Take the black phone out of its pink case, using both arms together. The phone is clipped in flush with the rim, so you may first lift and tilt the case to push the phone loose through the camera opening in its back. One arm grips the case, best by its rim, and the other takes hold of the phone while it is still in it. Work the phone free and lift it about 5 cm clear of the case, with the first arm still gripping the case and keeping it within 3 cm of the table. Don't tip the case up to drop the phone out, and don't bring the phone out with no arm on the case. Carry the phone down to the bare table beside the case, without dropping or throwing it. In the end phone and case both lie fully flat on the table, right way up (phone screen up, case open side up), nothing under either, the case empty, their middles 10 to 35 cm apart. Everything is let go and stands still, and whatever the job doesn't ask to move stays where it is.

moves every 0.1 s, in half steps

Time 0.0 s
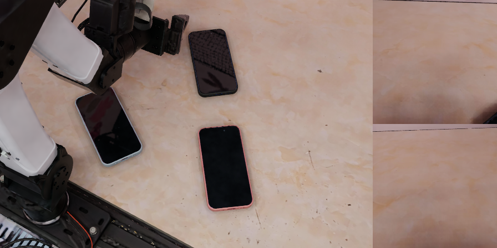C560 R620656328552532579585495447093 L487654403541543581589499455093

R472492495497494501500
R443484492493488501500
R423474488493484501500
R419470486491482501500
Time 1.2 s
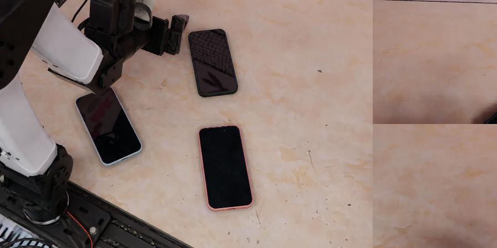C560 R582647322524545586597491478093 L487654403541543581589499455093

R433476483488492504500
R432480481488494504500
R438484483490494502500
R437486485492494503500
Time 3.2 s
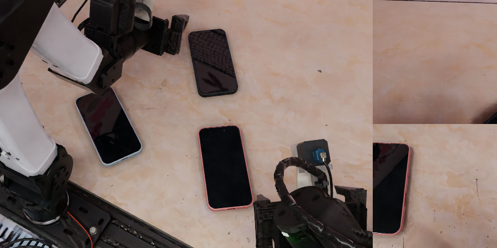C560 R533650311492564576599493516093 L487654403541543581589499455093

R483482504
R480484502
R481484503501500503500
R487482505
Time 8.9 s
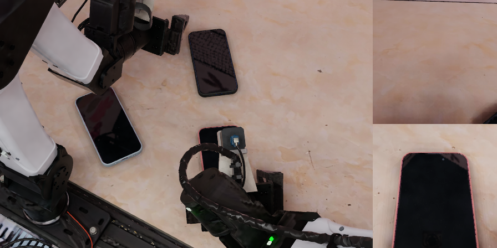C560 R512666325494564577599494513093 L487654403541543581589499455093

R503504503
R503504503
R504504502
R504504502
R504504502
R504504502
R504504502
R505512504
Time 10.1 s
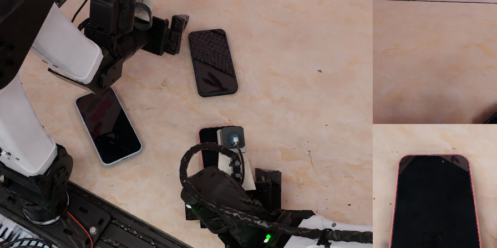C560 R511668327494563578599495512093 L487654403541543581589499455093

R505524498
R508526497
R510528496
R509522493
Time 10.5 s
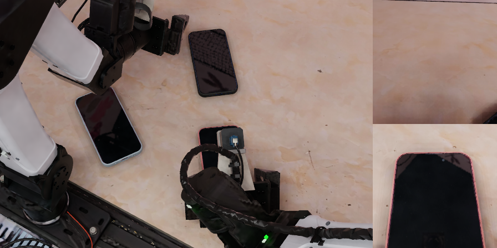C560 R512670328494562578599495512093 L487654403541543581589499455093

R508516492
R506512492
R506514492
R508514490494496498460
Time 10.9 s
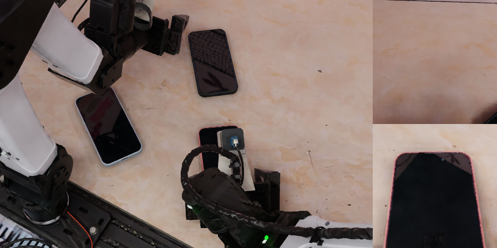C560 R512671328494562578599495512084 L487654403541543581589499455093

R506512492494498498460
R505512493496498498460
R505512493496498498460
R505510493496498498460
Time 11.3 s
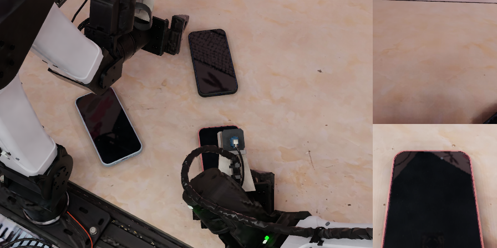C560 R512671328494562578599495512074 L487654403541543581589499455093

R503510493
R505512493
R505510493
R505510493
R503512493
R505512493
R505510493
R505510493
R503512493
R505512493
R505510493
R505510493
R503512493
R505484493
R505456493
R505430493 L514486482492506488500
R502404494 L528472464485512474500
R500388506502496512490 L538458449480516464493
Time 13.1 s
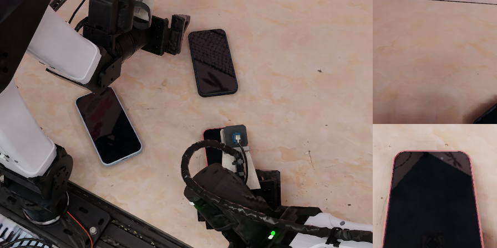C560 R514665326495565576599492513074 L488652401545543579588493454091

R504382512502496520490 L549450440476520458493
R517392516502492531490 L551460434473522456493
R523400518502488538490 L550468432468524457500
R523404518502482546490 L548470431466524456495
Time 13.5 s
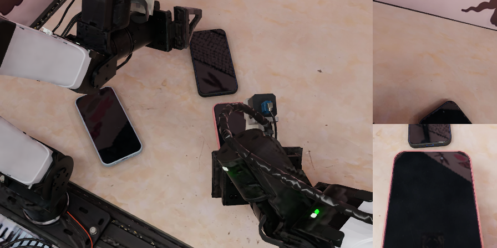C560 R519651329487564576599505513074 L495643394560538570580469448083

R523412512502478548490 L548468431466524456500
R520416510502474553490 L548464431468524457494
R511410511505472556490 L549462429468526457500
R506404511507470557490 L548460431469526455494
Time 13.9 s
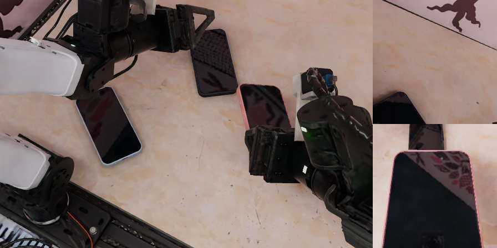C560 R528643332471562572595527515074 L501637385575532558565446446076

R502396512510468558490 L548456431469524455500
R502390512512468559490 L547454433471524455495
R502386510515468563490 L548442436474524453500
R501378509517468563490 L548436437477522451495
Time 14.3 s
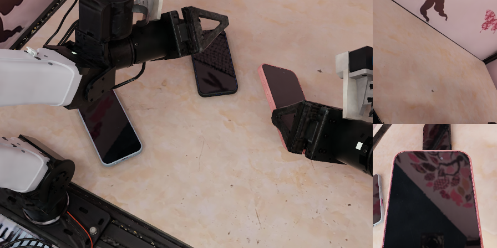C560 R535636336453555569585549518074 L508633376586525545547426451069

R498370510519466564490 L546432437478522450500
R499362508521466565490 L545428438478522448494
R500354511523466564490 L542424440480520449500
R501348513526466563490 L542422441481520447494
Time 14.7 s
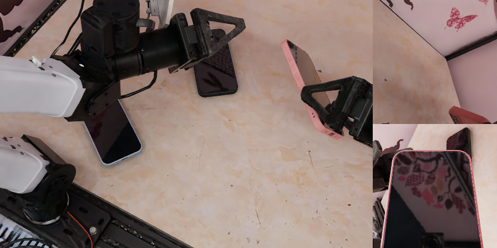C560 R542626338437540566567571521074 L515626366594510534525412458062

R503350514524466562490 L542424441478520448500
R507358509523466559490 L538430451479518450495
R507368505521466554490 L533432457482514454500
R499384497522468541490 L521440474489508463500
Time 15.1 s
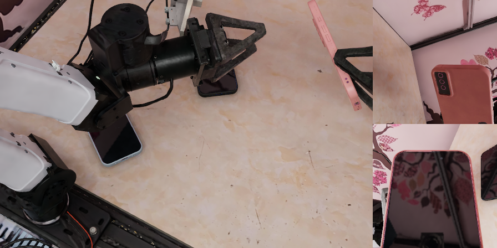C560 R548614343426520564544586524074 L522620358597495523503405469057

R489402491523472527490 L521448485493504469500
R483418484524478514490 L522454494497500475500
R483432484523482507490 L528460496498500478500
R485442485520484504490 L524456504501498481500
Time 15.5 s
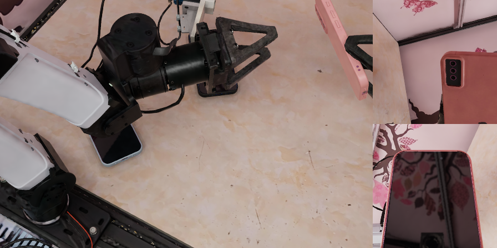C560 R548609343421512560535589528074 L526620356597491521496403474057

R486446488518486503490 L521452511505498483500
R488448488519488501490 L519454512506496485500
R489450489519488501490 L520462510507498488500
R489450489519490501490 L520468508506498490500
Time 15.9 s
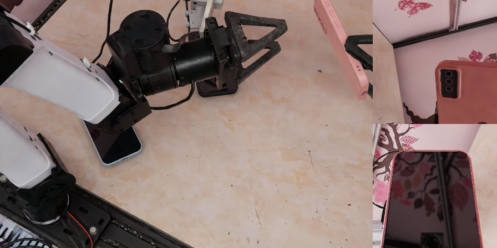C560 R547609343421512560535589528074 L529618357597488522494404474057

R489450489519490501490 L520470508506498490500
R489450491520490499490 L515468506506498490500
R489452489520490499490 L509466504506498490500
R491452490520490499490 L503466503506498490500
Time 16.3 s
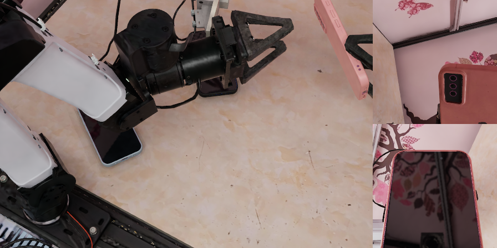C560 R547609343421511560534590528074 L531618357597488522494403475057

R491452490520490499490 L503468503506498490500
R491452490520490499490 L503468503506498490500
R489452489520490499490 L503468503506498490500
R489452489520490499490 L503468503506498490500
R490454492517490501490 L504470502506498490500
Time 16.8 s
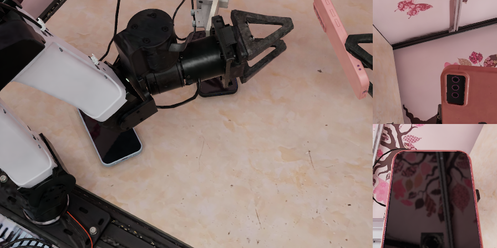C560 R547608342420511559534589530074 L531618358597488522493404474057

R492456492517492501490 L504470502506498490500
R492458492515492500490 L504470502506500492500
R492462492515494500490 L503472503506498492500
R492464492513494499490 L503472503506500492500
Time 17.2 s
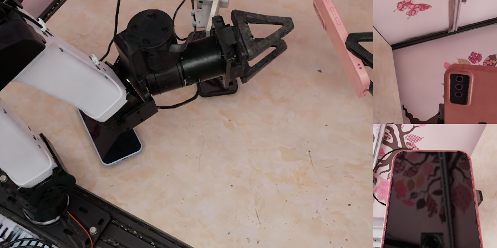C560 R547607342420510559534589531074 L531618357597487522493404474057

R494464493513494499490 L503472503506500492500
R494464493513494499490 L503472503506500492500
R494464493513494499490 L504472502506500492500
R494464493513494499490 L504472502506500492500
R494464493513494499490 L502476501506500492500
R495468491511494500490 L502480501505500493500
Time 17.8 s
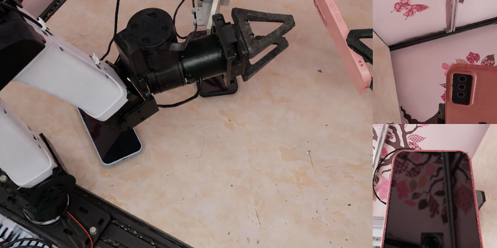C560 R547606342419509558533588533074 L531616358596486522492404473057

R497476492509496499490 L502480501505500493500
R497484492507498499490 L502482501504500495500
R498486495506498500490 L502482501504500495500
R498486495506500500490 L502482501504500495500
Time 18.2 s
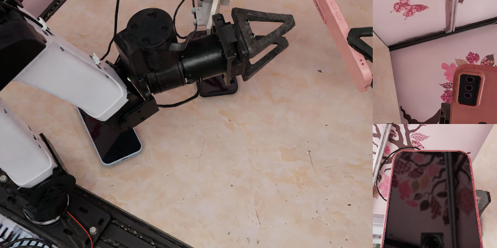C560 R546604342418508557533588535074 L531616358596486522492404473057

R500488496506500500490 L502482501504500495500
R500490496 L501482503504500495500
R500492496 L501484503504500495500
R500492496 L500488500
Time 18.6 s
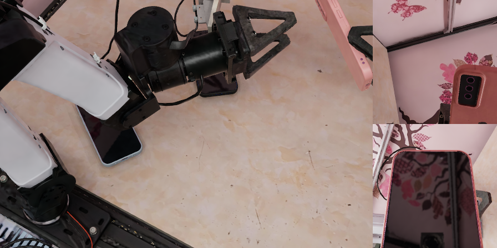C560 R546604342418507557533587537074 L532615358596484522491404473057

R500494496 L501490498
R500494496 L501492498
R500496496 L500492500
R500496496 L500492500
R500496496 L500492500
R500496496 L500492500
R500496496 L500492500
R500496496 L500492500
R500498496 L501492498
L501492498
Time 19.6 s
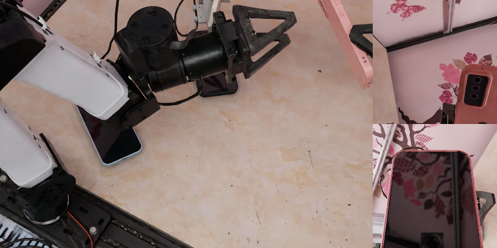C560 R546602341418506557533587538074 L532615358596484522491404473057

R501504498 L500492500
R500508500 L500492500
R500508500 L500492500
R491508496498498499490 L498492504503498499528
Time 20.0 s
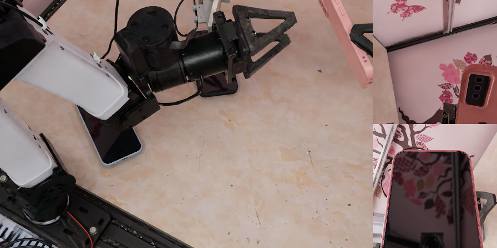C560 R546602341418506557533586538074 L532615358596484522491404473063

R483508495498496499490 L494492508503496497528
R475508492498492499490 L495492507503498497515
R472508490498492499490 L496492505
R472508490498492499490 L498494506
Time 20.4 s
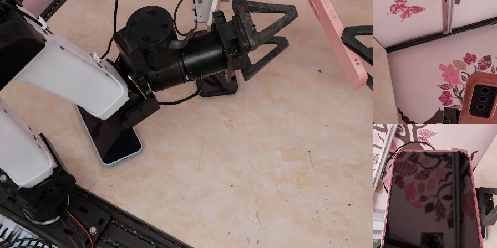C560 R543602340416506554531586539074 L531615358596484522490404472084

R472508490498492499490 L498494504
R473508491498492499490 L498496504
R475508492498494499490 L498496504
R477510493498494499490 L498496504
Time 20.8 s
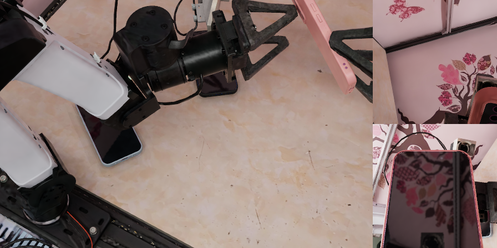C560 R539602339414506551530586541074 L531615358596483522490405472084

R477514493498494499490 L498496504
R477516493498494499490 L498496504
R478520491496494498490 L498498504
R476524490496492498490 L498498504
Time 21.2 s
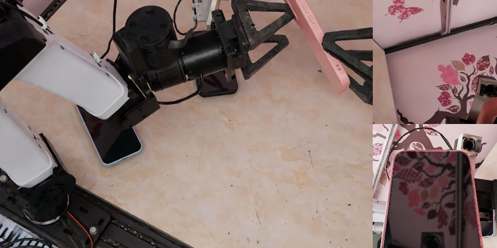C560 R537602338413505550529586542074 L531614358596483522489405472084

R472526489494492500490
R471528486494490500490
R470532483494488500490
R467536480492486499490
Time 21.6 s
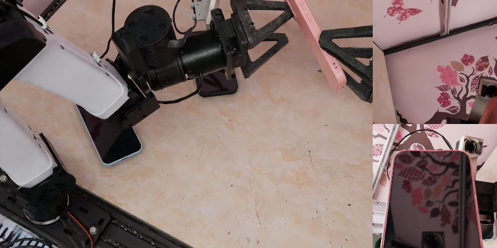C560 R536601339414504550530585544074 L531614358596482523489405471084

R465538479491486501490
R468540478489486500490
R468540478489484500490
R471540477487484499490
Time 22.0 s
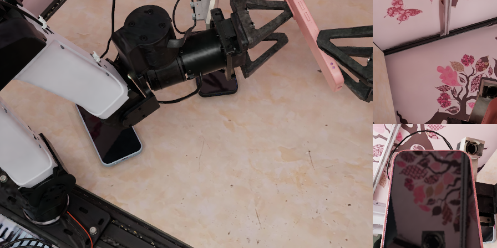C560 R536601339414504551530584545074 L531614359596482523489405471084

R471538477487484499490
R471540477487484499490
R471540477487484499490
R471540477487484499490
R471538477487484499490
R471540477487484499490
R472538478487484499490
R472536478487484499490
R478536480487486499490
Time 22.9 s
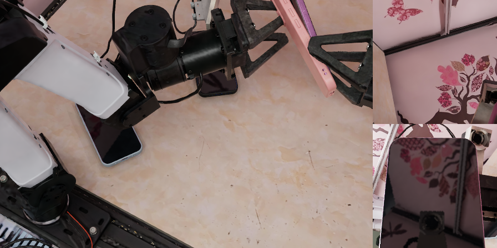C560 R533602337412504547528585545074 L531614359596482522489405470084

R489532489489492500490
R496530494489494500490
R496530494489494500490
R496530494489494500490
R496530494489494500490
R496530494489494500490
R496528494489494500490
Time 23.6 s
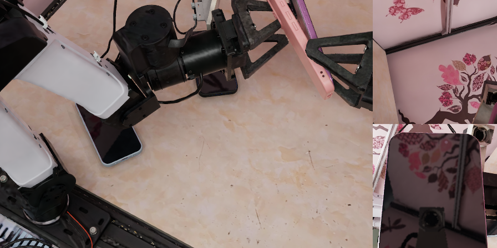C560 R533603337412504547528585545074 L531615359596483522490405471084

R494526493492494499490
R494522493492494499490 L498494499
R494520493492494499490 L498492499
R494520493492494499490 L498492499
R494520493492494499490 L498492499
R494520493492494499490 L498490499
R494520493492494499490 L497490501
R494520493491494501490 L497492501
R494520493491494501490 L498492499
